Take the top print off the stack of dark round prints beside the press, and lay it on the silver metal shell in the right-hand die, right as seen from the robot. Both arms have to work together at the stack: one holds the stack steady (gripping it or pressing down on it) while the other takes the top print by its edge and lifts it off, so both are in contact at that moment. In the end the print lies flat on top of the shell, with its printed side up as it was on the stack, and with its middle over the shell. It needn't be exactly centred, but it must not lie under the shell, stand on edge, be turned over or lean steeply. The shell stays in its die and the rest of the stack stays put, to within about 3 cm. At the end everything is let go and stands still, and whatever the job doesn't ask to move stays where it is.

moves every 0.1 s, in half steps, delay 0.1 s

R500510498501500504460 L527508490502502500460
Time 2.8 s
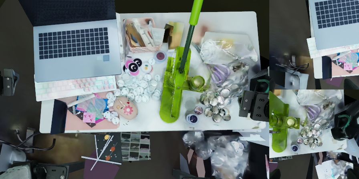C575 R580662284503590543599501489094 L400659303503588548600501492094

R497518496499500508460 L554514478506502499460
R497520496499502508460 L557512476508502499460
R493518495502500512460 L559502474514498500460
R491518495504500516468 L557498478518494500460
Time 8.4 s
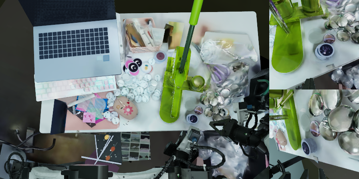C575 R566726275433563539558577474015 L538721269524554581593512465000

R474496502501502520500 L525496535514500500500
R474496500499502520500 L521498537512500500500
R473496498499502520500 L516502540512498500500
R473494498499502518500 L513502539510498501500
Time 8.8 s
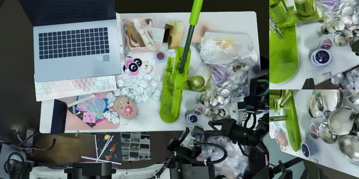C575 R565727276432561540556579475015 L542722272526552582592512463000

R473492498499502518500 L513502535510498501500
R475492497497500519500 L514500530510498501500
R475492497497500519500 L514502528510498501500
R477494497497500519500 L512502529508498499500
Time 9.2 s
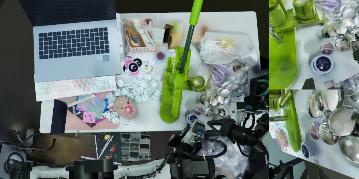C575 R565727276431560540555580475015 L543723275526551582592513463000

R478490499498502516500 L510500525508496499500
R480488499498502516500 L507498521508496499500
R479488497498502516500 L504500516506496501500
R479488497498500516500 L504500514506496501500
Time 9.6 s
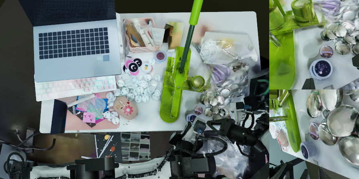C575 R564728276430560540554580474015 L544724277527549583592513463000

R479488497498500514500 L502500514506496501500
R481490495498500512500 L502500514506496501500
R485492494497500510500 L500500512506496501500
R489494491495500509500 L497498510
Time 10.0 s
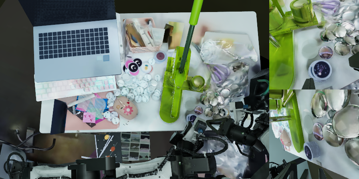C575 R563727277428557540551582475015 L545724277526549583592513463000

R493496493497500505500 L499494506
R495498495 L501494504
L502496500
hold
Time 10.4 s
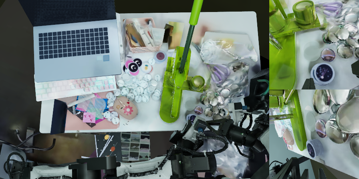C575 R562727276427555540548583474015 L544724279525547585592514465000

hold
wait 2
R493506505 L501510506
R487512510 L502518512
R486514514 L502522516
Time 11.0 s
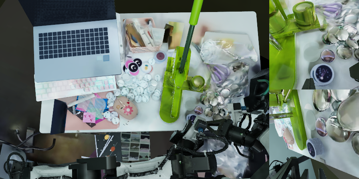C575 R560727275426555538548584473015 L545723279525547585593514465000

R497510519505502495500 L502520514
R501508522507504495500 L502518512
R501508524507504495500 L503516508
R499508524508504497500 L505516507
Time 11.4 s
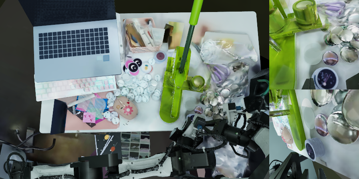C575 R558729275425555537548583472015 L545726281524546585593514466000

R499508524508504497500 L505520509
R499508524510504497500 L505520509
R501506522507504495500 L505516505
R505504520507502495500 L504510501
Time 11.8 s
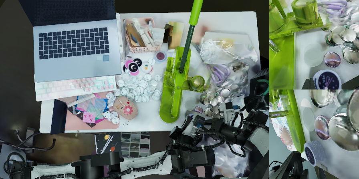C575 R555730276425555537548583471015 L545728283524546586593515466000

R511500519509504495500 L506504497
R513498518509502495500 L506504497
R510498517509502495500 L506504497
R510498517510502497500 L504504497
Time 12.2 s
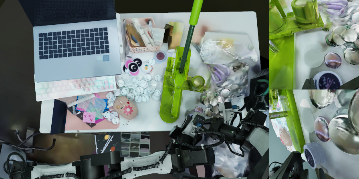C575 R555731277426556537548583471015 L545728284524546586593515466000

R510498515508502497500 L504504497
R508498511506502497500 L504504497
R505498507 L504504497
R505498505 L502504498
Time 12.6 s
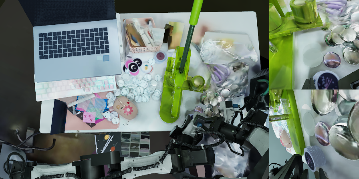C575 R556731278427556539549583473015 L545728283525546585593514465000

R502498502
hold
hold
hold
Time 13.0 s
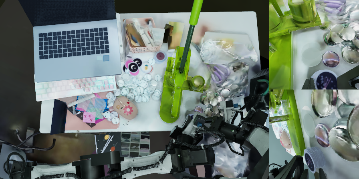C575 R556731278427556539549583473015 L546729283525547585592514464000

hold
hold
hold
R496502503 L498504500
R495504505 L498510498
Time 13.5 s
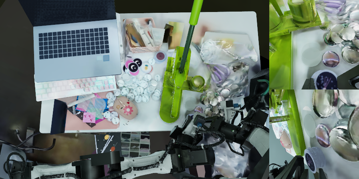C575 R556731279427556540549583474015 L546729283525547584592514464000

R493506505 L498512498
R490508503 L496514499
R488508502 L496516499
R490508499 L494516499
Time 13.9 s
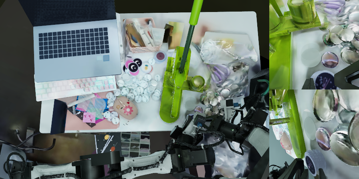C575 R556731280427556541549583474015 L546729283526547585593513464000

R492506499 L494516499
R492506497 L494516499
R491506495 L494516499
R491506495 L494514499
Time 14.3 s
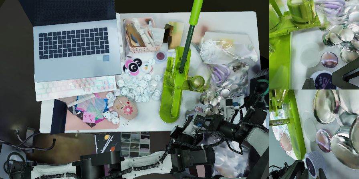C575 R556731280428556541549583474015 L546729283526547585593513464000

R494504497 L494510499
R498504498 L494506499
L496504499
L496504499
